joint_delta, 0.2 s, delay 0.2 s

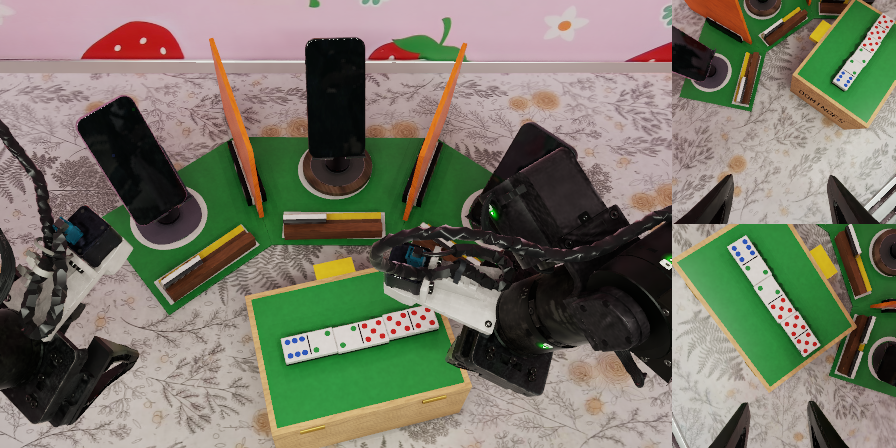R joints 35 80 69 -57 -8 -34, 245 -108 185, 22 34 -91, 93 -36 10, 44. L joints -12 59 58 -58 16 24, 233 211 216, 44 -37 -82, -64 -76 0, 68. Camera 6 7 759, 53 0 -85, 0 -100 0

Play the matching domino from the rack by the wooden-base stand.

R403373422520468591501 L500500500500500500501
